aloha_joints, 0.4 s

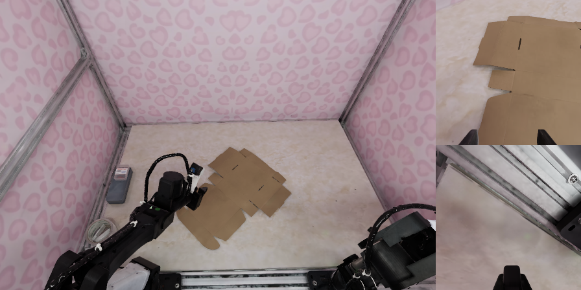R joints -70 72 53 -74 -3 72, 68 -468 111, 1 7 -100, -62 78 5, 11. L joints -23 63 26 2 9 9, 294 148 130, 68 -46 -56, -58 -81 -3, 50. Camera -131 72 866, 64 1 -76, -1 -100 -2
[-0.407, 1.091, 0.459, 0.042, 0.157, 0.151, 0.53, -1.227, 1.263, 0.925, -1.290, -0.049, 1.249, 0.12]

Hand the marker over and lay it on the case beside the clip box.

[-0.828, 0.989, 0.404, 0.072, 0.016, 0.025, 0.48, -0.495, 1.328, 1.041, -1.340, -0.053, 1.401, 0.00]
